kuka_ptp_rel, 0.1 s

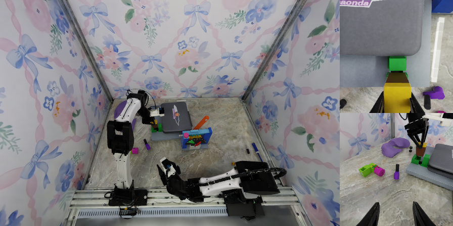R joints 90 102 49 28 52 19, 134 121 152, 79 54 -28, 57 -82 2, 48. L joints -7 122 109 -73 23 76, 417 187 131, 2 -40 -92, -100 -10 2, 30. Camera -116 85 900, 62 -1 -78, -1 -100 0

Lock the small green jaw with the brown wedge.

R: GRIP(48.7)
L: PTP_REL {A1 -0.02, A2 0.05, A3 -0.36, A4 0.43, A5 -0.01, A6 -0.02}
L: GRIP(17.5)
